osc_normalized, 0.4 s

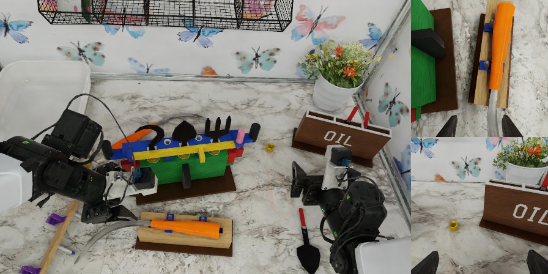R 366 -307 95, 96 4 -26, 4 -100 1, 96. L 262 102 113, 5 -58 -81, -100 -2 -5, 49. Camera 1 -4 698, 59 -7 -80, -3 -100 6

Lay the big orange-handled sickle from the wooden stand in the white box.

[0.000, 0.000, 0.000, 0.000, 0.000, 0.000, -1.00, -0.028, -0.068, 0.005, 0.042, 0.039, -0.119, -0.01]
